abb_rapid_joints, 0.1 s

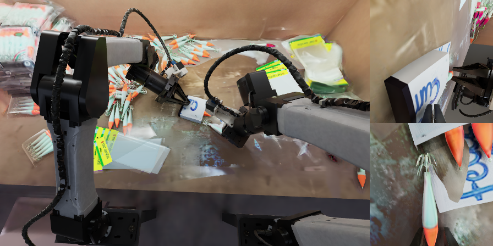R joints 17 91 43 -27 -12 -37, 270 -111 22, 18 28 -94, 82 -57 -1, 22. L joints -10 139 98 -66 60 18, 366 19 37, -29 -83 -48, -14 -45 88, 4. Camera 56 -1 549, 42 4 -91, 4 -100 -2
T_ROB_R: MoveAbsJ [17.3,90.5,42.8,-27.3,-12.3,-36.8], vmax, fine, tool0;
T_ROB_R: g_MoveTo 21.9;
T_ROB_L: MoveAbsJ [-9.6,138.9,97.9,-66.0,60.1,18.5], vmax, fine, tool0;
T_ROB_L: g_MoveTo 4.0;

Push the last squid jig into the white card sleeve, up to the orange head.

T_ROB_R: MoveAbsJ [17.9,91.4,42.1,-27.2,-10.8,-37.1], vmax, fine, tool0;
T_ROB_R: g_MoveTo 16.8;
T_ROB_L: MoveAbsJ [-9.9,138.9,97.8,-66.0,58.0,18.6], vmax, fine, tool0;
T_ROB_L: g_MoveTo 4.4;
